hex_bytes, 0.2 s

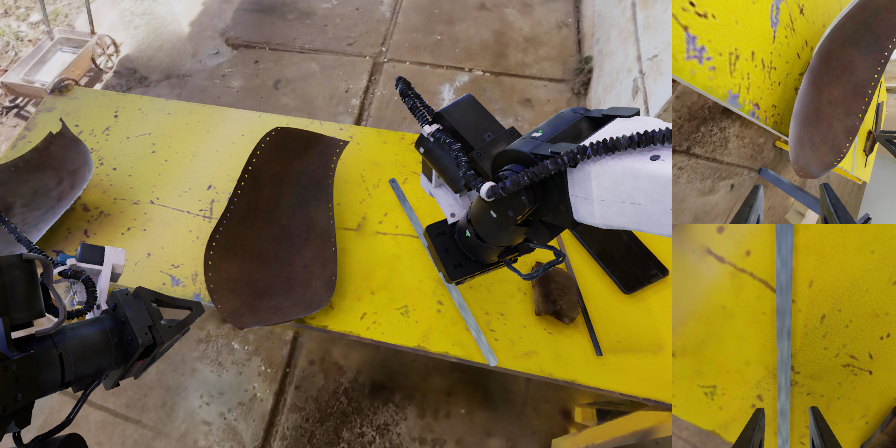R 127 495 250, -7 98 18, 93 0 36, 28. L -197 488 180, 57 65 51, 62 -74 25, 37. Camera 553, -4 85 53, 100 5 0

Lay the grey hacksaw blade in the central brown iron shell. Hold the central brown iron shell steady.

800800800800800800B3D80D80B7F17EE8168229F3
